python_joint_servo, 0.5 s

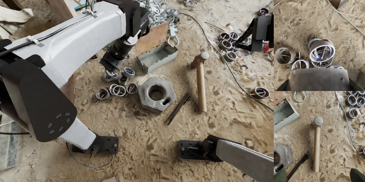R joints -12 77 98 -83 -6 -12, 280 -271 307, 49 1 -87, 2 -100 1, 92. L joints -27 103 91 -80 -29 -92, 327 158 157, 19 45 -87, 91 -42 -3, 77. Camera 38 26 542, 38 6 -92, 5 -100 -4
right.servo_j([-0.217, 1.343, 1.708, -1.440, -0.113, -0.213])
right.gripper.move(0.092)
left.servo_j([-0.466, 1.806, 1.588, -1.393, -0.509, -1.599])
left.gripper.move(0.077)

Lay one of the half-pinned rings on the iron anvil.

left.servo_j([-0.474, 1.805, 1.602, -1.399, -0.510, -1.610])
left.gripper.move(0.035)
